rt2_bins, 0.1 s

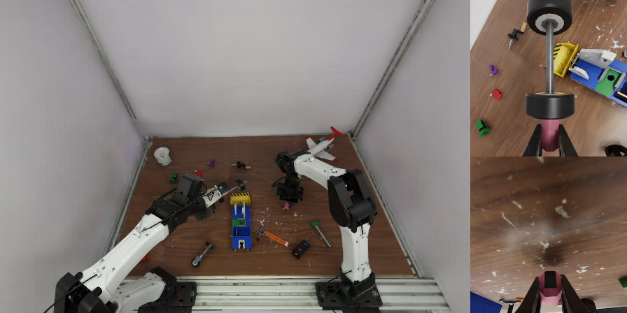R 318 -145 31, -22 5 -97, -26 -97 1, 22. L 268 153 167, 54 -34 -77, -80 -50 -34, 17. Camera -110 37 879, 64 3 -77, 1 -100 -4

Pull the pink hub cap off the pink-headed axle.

0 128 128 126 128 128 128 255 128 128 128 128 128 128 255
